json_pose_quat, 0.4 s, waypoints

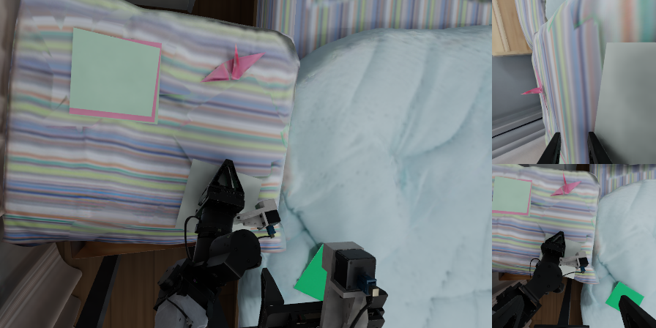R 278 -182 523, 45 1 -89, 0 -100 -1, 95. L 379 -134 245, 82 -23 -52, -50 15 -85, 28. Camera 456 -5 929, -10 -24 -97, 3 -97 24
{"right": {"position": [0.278, -0.182, 0.523], "rotation": [0.007, -0.973, 0.000, -0.231], "gripper": 0.095}, "left": {"position": [0.379, -0.134, 0.245], "rotation": [0.297, -0.526, 0.696, -0.388], "gripper": 0.028}}

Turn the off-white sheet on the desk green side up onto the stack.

{"left": {"position": [0.387, -0.126, 0.273], "rotation": [0.313, -0.536, 0.682, -0.387]}}
